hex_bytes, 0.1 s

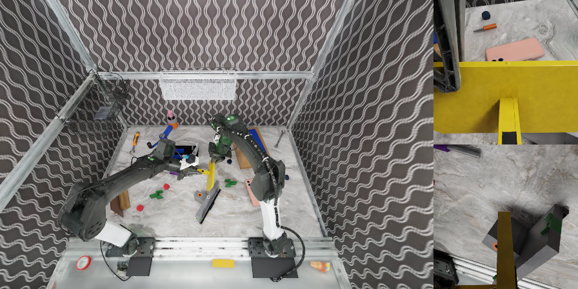R -10 677 424, -36 92 -16, 93 36 -1, 10. L -74 687 382, 90 43 0, -5 8 -100, 14. Camera 883, 0 79 62, 100 -1 0

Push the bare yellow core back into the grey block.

7FE8018068057F87FDFFA7FB8008057F88047F08BF
